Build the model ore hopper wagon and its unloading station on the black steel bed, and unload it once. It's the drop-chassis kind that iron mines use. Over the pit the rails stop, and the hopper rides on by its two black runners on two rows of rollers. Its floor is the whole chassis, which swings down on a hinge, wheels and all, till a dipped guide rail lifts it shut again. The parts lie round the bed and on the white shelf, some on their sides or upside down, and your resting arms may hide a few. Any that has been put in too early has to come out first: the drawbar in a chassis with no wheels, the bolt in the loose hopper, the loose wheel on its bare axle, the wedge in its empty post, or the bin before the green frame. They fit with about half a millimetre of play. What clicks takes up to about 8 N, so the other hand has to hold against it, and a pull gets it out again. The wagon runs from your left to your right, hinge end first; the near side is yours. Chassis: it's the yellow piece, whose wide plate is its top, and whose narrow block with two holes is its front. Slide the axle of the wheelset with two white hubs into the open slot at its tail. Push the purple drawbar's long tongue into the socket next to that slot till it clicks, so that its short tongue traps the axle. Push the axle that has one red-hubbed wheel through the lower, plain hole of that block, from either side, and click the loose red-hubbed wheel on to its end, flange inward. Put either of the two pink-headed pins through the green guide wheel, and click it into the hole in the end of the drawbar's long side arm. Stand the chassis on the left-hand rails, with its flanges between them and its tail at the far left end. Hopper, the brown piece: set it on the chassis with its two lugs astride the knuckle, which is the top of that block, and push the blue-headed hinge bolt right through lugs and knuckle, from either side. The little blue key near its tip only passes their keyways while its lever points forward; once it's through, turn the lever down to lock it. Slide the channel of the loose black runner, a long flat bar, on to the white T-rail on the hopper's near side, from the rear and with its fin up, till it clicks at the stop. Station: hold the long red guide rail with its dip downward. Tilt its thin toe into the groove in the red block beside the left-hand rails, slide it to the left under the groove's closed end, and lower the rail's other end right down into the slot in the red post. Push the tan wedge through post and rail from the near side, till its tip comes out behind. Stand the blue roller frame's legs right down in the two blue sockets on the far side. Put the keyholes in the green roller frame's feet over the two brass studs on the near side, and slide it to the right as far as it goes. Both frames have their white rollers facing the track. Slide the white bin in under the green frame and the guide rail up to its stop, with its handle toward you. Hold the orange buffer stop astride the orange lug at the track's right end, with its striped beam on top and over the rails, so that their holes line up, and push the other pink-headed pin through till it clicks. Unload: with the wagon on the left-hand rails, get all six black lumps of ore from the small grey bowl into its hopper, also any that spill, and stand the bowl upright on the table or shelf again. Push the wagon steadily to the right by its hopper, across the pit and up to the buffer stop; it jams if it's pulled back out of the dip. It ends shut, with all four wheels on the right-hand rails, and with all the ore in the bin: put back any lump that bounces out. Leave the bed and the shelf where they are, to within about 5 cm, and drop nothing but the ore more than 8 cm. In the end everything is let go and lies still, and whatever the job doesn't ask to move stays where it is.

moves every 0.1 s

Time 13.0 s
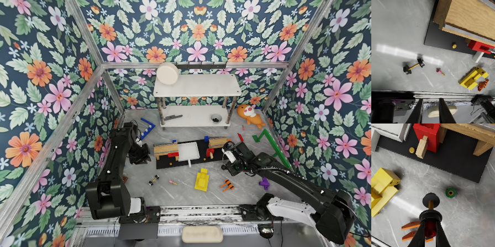C551 R563697334475591534587505550014 L460685336534594501584469545021

R462478518524495515490 L521503473480485482500
R468481513520495513490 L521505471479485482500
R472482510516496512490 L522506470478485481500
R476484508513496510490 L523504470477484480500
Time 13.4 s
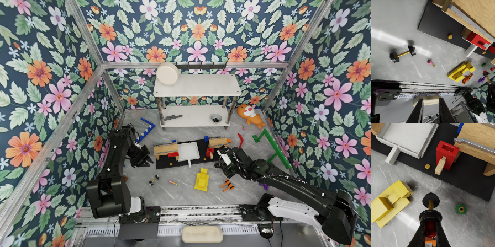C551 R556697335466583543582505556014 L463685333548588496572464559021

R477485506512496510490 L525502471477483478500
R479485505511497509490 L526500472477483478500
R481486505510497509490 L527498472477483477500
R482484506510498509490 L526497474477483477500
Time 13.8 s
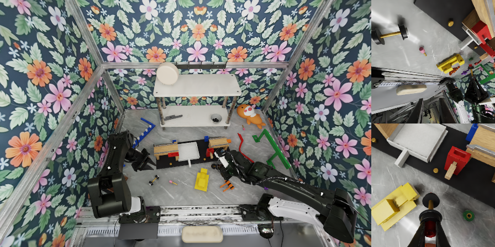C551 R552697333461581545580505560014 L468686329563577493555461574021

R481483507510498510490 L525497475476483477500
R480482507510498510490 L526497480477482477500
R480481507510498510490 L527497485478482476500
R479481507509498510490 L529501496481481477500
